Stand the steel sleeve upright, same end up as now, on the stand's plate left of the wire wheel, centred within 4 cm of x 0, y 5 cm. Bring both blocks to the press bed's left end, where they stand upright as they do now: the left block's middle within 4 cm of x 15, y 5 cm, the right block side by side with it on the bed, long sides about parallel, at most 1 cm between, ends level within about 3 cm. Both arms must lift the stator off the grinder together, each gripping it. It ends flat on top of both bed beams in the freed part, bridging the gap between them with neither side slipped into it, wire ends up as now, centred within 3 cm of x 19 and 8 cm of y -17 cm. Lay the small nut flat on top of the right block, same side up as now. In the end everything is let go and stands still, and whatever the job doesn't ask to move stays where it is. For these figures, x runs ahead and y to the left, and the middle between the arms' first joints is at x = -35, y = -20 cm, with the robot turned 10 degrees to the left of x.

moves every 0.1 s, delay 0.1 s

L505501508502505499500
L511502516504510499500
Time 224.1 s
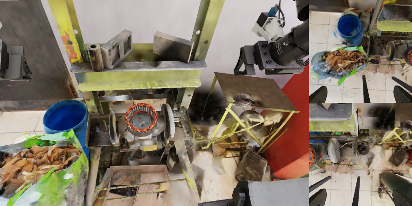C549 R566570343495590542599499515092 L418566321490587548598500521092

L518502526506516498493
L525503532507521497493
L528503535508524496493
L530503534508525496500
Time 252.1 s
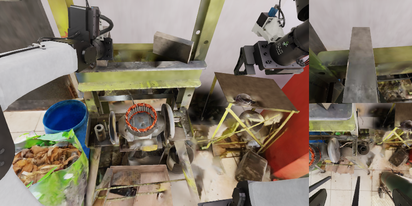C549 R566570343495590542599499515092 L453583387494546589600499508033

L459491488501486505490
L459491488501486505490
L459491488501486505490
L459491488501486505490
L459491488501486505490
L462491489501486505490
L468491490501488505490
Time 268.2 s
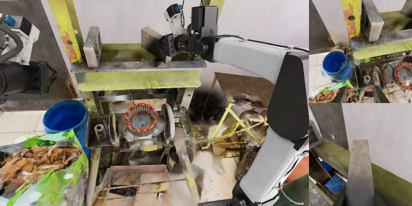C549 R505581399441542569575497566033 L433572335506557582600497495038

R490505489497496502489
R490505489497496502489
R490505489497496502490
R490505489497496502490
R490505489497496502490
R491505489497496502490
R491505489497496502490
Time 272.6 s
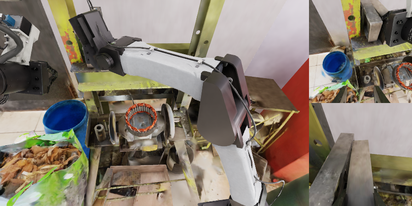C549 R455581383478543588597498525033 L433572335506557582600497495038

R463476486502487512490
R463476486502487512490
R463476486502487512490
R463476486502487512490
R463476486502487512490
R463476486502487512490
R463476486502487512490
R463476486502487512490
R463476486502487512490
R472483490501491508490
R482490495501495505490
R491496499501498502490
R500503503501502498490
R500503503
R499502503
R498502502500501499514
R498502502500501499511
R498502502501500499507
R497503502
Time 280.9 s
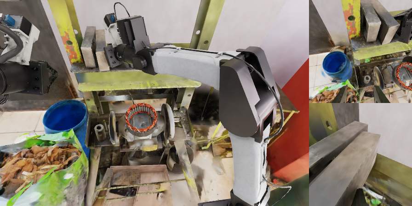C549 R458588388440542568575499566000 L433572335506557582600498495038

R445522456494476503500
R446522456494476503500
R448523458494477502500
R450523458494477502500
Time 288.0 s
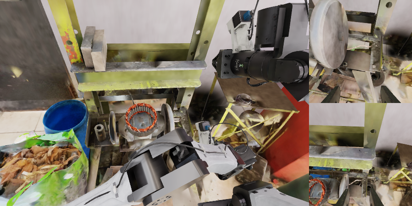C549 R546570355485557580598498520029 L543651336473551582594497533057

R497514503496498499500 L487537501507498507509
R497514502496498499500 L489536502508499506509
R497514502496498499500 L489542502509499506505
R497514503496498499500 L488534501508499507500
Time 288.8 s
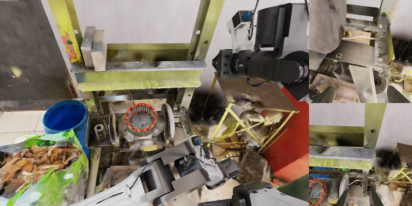C549 R546570355485557580598498520029 L542671338472542586594493534075

R497514503496498499500 L474519512504498510509
R497514502496498499500 L475513514503497509509
R497514503496498499500 L473510513502497510500
R497514503496498499500 L472512510502497511500
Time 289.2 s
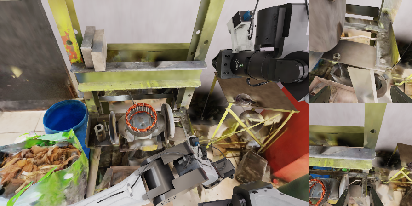C549 R546570355485557580598498520029 L541675341472539587594493534083

R497514502496498499500 L473514508502497510500
R497514502496498499500 L471516506501497511500
R497514503496498499500 L471517507501497511500
R497514503496498499500 L472516506501497510500
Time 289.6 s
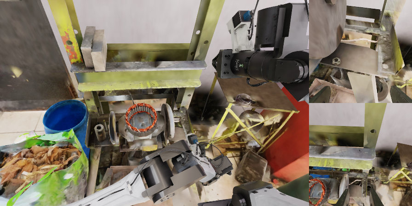C549 R546570355485557580598498520029 L540675343471538588594493534083

R497514503496498499500 L473515504501497510500
R497514503496498499500 L474514501501498510500
R497514503496498499500 L476513500501498510500
R497513502496498499500 L475512499500498510500
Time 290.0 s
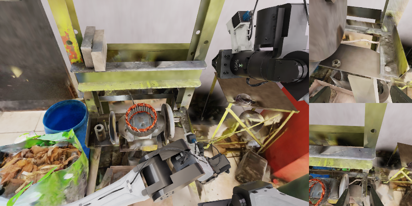C549 R546571356485558580598498520029 L539676345470537588594493535083

R498509501498498499500 L477511500500497509500
R499504500 L477511500500497509500
R499502500 L478510501501497508500
L479510501501497508500
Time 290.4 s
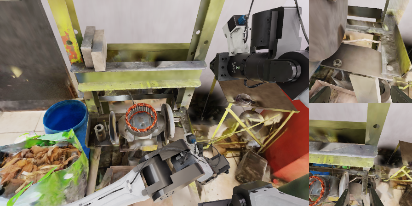C549 R545574356484560578598498522029 L538676345470537588594494534083

L478510501501497508500
L479510501501497508500
L479509501501497508500
L479509501501497508500
L480509501501497507500
L480509501501497507500
L480509501501497507500
L480509501501497507500
L480509501501497507500
L482508501501498506500
L487506501501499504500
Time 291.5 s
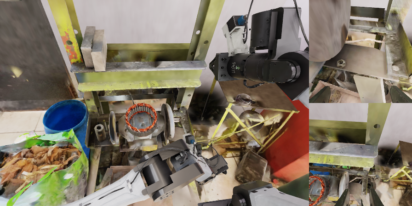C549 R545574356484560578598498522029 L535678345468536587593498536083

L492503500500499503500
L496501499
L497501499
hold
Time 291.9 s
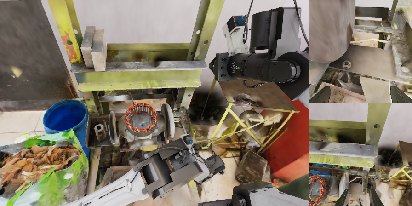C549 R545574356484560578598498522029 L533678345466535587593500537083

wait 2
L497501506501501501500
L495501512501502501500
L493502510500502503500
L491500510498502505500
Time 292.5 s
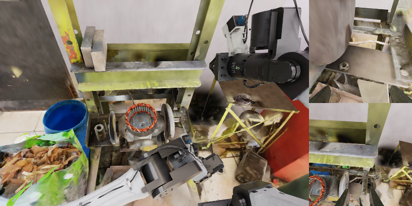C549 R545574356484560578598498522029 L533679346467534588593496536083

L496498510499503503500
L499497509499503503500
L499496508498503503500
L500496508498502502500
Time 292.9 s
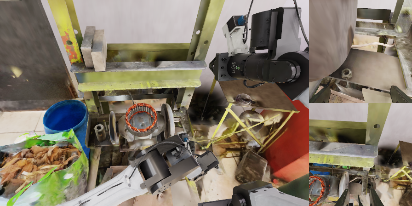C549 R545574356484560578598498522029 L530680350467533589593498536083

L499497508498502502500
L498498511
L497500512497501501500
L498500509497501501500
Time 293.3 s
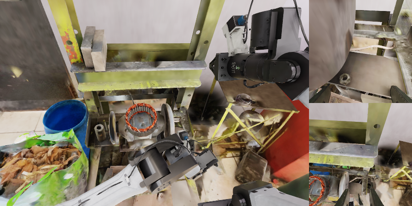C549 R545574356484560578598498522029 L530680352467532589593499535083

L502500504497502500500
L504501503497503500500
L505500502497503500500
L504501502497503500500
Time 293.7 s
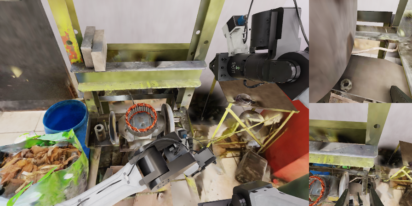C549 R545574356484560578598498522029 L529680353466532589593500536083

L504501501498502500500
L504501501498502500500
L503501501498502500500
L504501501498502500500
L504501501498502500500
L503501501498502500500
L504501501498502500500
L503501501498502500500
L503501501498502500500
L503501501498502500500
L504501501498502500500
L503501501498502500500
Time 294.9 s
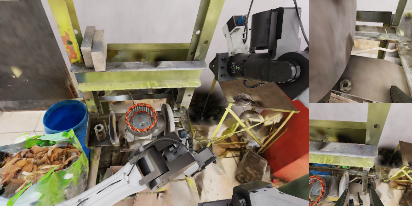C549 R545574356484560578598498522029 L529680354466532589593500536083

L503501501498502500500
L503501501498502499500
L503501501
L503501500
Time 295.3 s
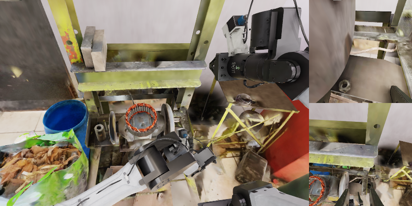C549 R545574356484560578598498522029 L529679354467532589594500535083

L502501500
L502501500
L502501500
L502501500
L502501500
L501500502
L501499505
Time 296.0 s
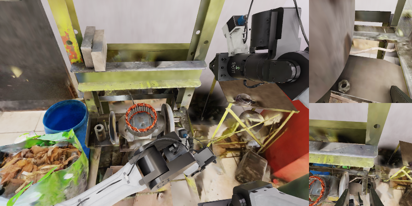C549 R545574356484560578598498522029 L529680354467532589594500535083

L500500507
L499500508
L500500506
L501500503
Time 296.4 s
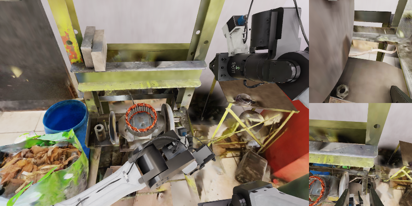C549 R545574356484560578598498522029 L529680356467533589594499535083

hold
hold
hold
hold
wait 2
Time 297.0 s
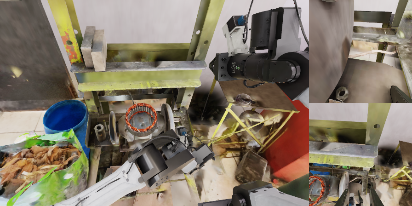C549 R545574356484560578598498522029 L529680356467533589594500535083

L501500500499501500460
L501500500499501500460
L500500500499500501460
L499499500499500501462
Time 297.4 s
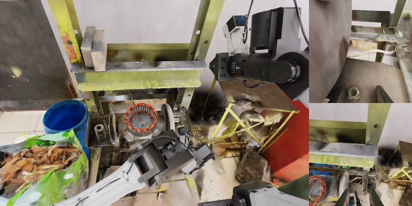C549 R545574356484560578598498522029 L529680356468533589594499534045

L499499500499500500473
L499499500500500500492
L499499499500500500493
L499499499500500500493
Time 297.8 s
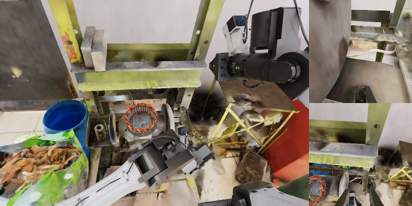C549 R545574356484560578598498522029 L529680356468533589594500534015

hold
hold
hold
hold
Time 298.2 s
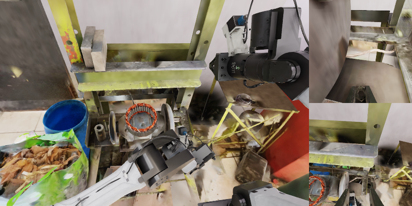C549 R545574356484560578598498522029 L529680356468533589594500533015

L501495496
L502491492
L508484480
L514477470
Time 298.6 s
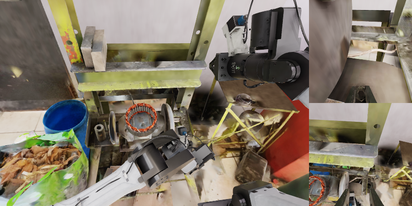C549 R545574356484560578598498522029 L528680356467534588594503534015

L517476474502500495490
L522459477504502492490
L522442481504504491490
L520421489504507491490
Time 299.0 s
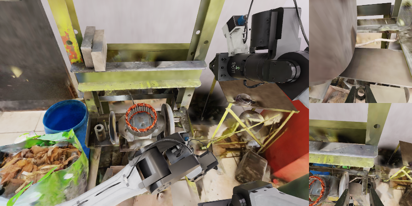C549 R545574356484560578598498522029 L528679348467537587594509532014

L521431496505506491490
L518430499503509494490
L512432497501511498490
L509425495499514500490
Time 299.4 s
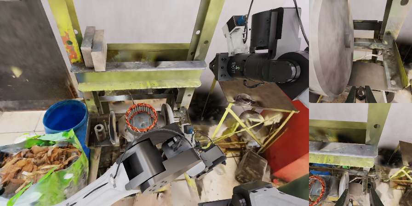C549 R545574356484560578598498522029 L532661346475537589596500527014

L509415499500514498490
L506412500501513498490
L496417501500512499490
L485423503500510499490
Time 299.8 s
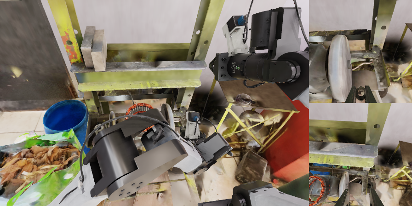C549 R545574356484560578598498522029 L532637344489540591599501511014

L474428506500507499490
L468431506501505499490
L464435505501504499490
L461437505501503499490
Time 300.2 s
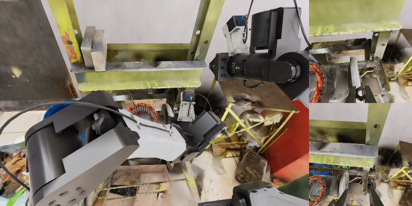C549 R545574356484560578598498522029 L523617346496542591600500504014

L459438505
L459439505
L457441506501503498490
L456444507501503498490
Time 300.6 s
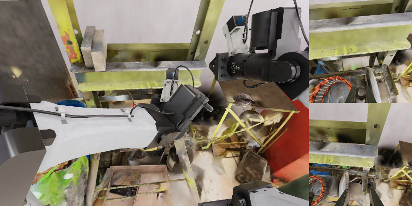C549 R545574356484560578598498522029 L510601348497542591600501503014

L454447509501503499490
L454450509501503499490
L453452511502504499490
L454450514503504498490
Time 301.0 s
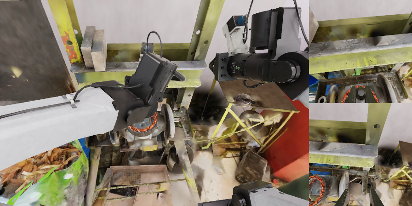C549 R545574356484560578598498522029 L490586352496544590600501504014

L454447515503505498490
L455444516504505497490
L463444515506506496490
L470447512506506496490
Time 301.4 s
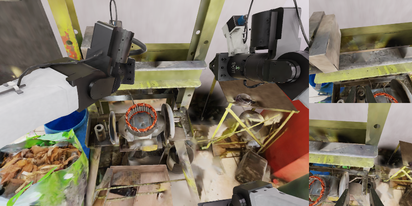C549 R545574356484560578598498522029 L473578356495547588600502505014

L474452510505506497490
L478459515506506497490
L482465518506505498490
L487474519505504498490
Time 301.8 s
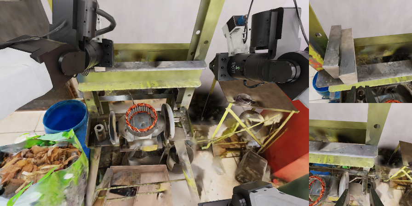C549 R545574356484560578598498522029 L459568362497546589600500503014

L492481518504504499490
L496486516504503499490
L500485515505502499490
L501484515505502498490
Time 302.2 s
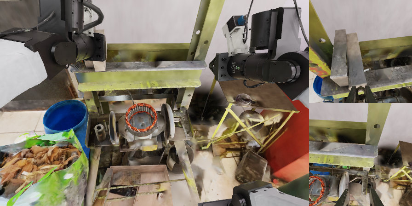C549 R545574356484560578598498522029 L455569366499546589600500501014

L500484514505501498490
L499483513505500498490
L500483512505500499490
L500482513506500499490
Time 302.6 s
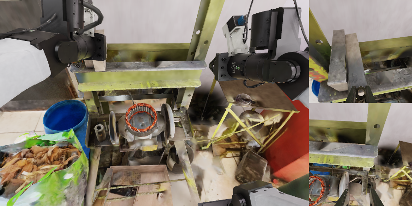C549 R545574356484560578598498522029 L455570369501547588600499500014

L499482512506500499490
L500482509505500498490
L500481507505500498490
L501479506505500498490
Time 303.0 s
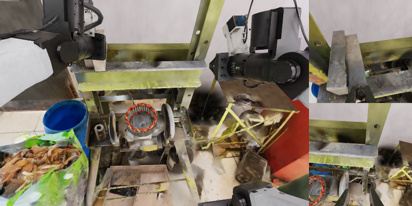C549 R545574356484560578598498522029 L454571371501547588600500499014

L501479506505500498490
L501479506505500499490
L501480506505499499490
L501481506505499499490
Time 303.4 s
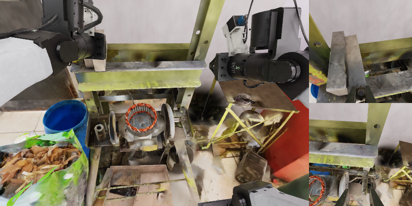C549 R545574356484560578598498522029 L454571371501546589600499499014

L501481505505499499490
L500480505505499499490
L500480505505499499490
L501480505505499499490
L500480505505499499490
L500480505505499499490
L500480505505499499490
L501480505505499499490
L501480505505499499490
L500484504504499499490
L500488503503499499490
L500488503503499499490
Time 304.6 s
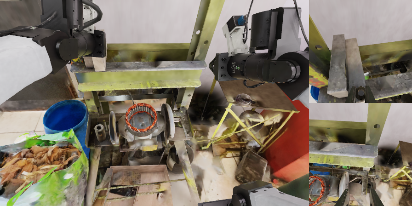C549 R545574356484560578598498522029 L454569372501545589600499499014

L500488503503499499490
L500488503503499499490
L500488503503499499490
L500490503
L500494502
L501498501
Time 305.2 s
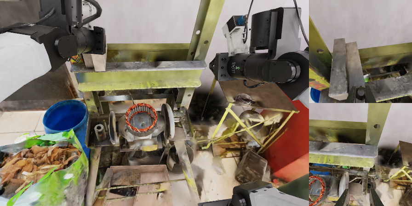C549 R545574356484560578598498522029 L454567372502543590600499499014

hold
hold
L499506504
L499511506
L498515505
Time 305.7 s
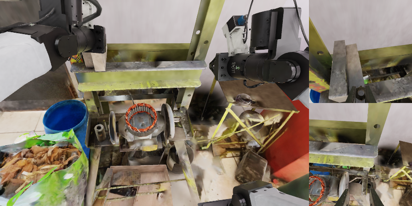C549 R545574356484560578598498522029 L455566373502541591600498499014

L497522503
L497525502497500500490
L497528501496500500490
L497529501495500500490
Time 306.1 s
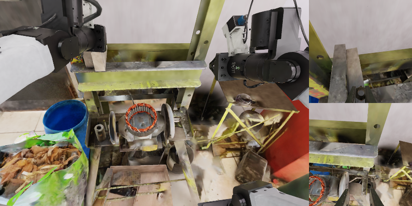C549 R545574356484560578598498522029 L454566375501538592600498499014

L498525499495500500490
L499525498495500500490
L500525498496501500490
L500525498496501500490
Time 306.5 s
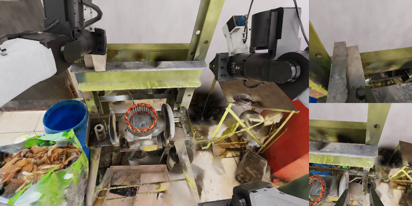C549 R545574356484560578598498522029 L454569376501539592600498500014

L499524497495501500490
L499521497495501500490
L499519497496500500490
L500519497496501500490
